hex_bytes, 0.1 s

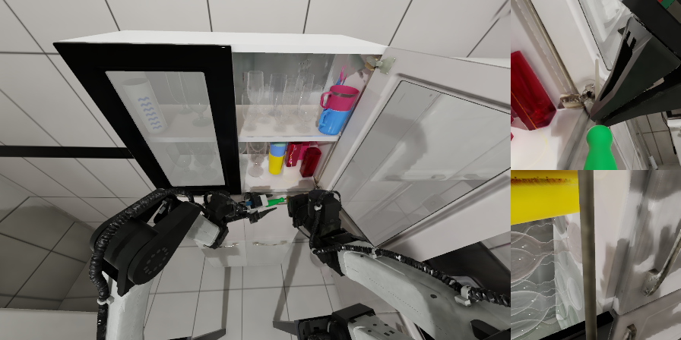R 133 473 313, -25 48 84, 14 88 -46, 5. L 66 476 301, 95 1 30, 28 37 -89, 43. Camera 582, 1 72 70, 100 -2 0

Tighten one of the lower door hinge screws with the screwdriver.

800800800800800800FFF8008008008067F77F9992
